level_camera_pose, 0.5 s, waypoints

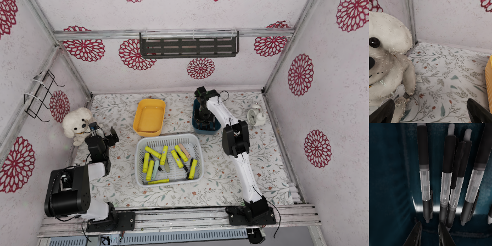R 98 907 600, -12 99 4, 99 12 -10, 22. L -402 821 493, -31 30 90, 94 -1 33, 92. Camera 951, 1 83 55, 100 -1 0
R525727400488599504599512490022 L399705373469530590594499533092

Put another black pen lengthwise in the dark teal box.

R521703388489599509597512481020
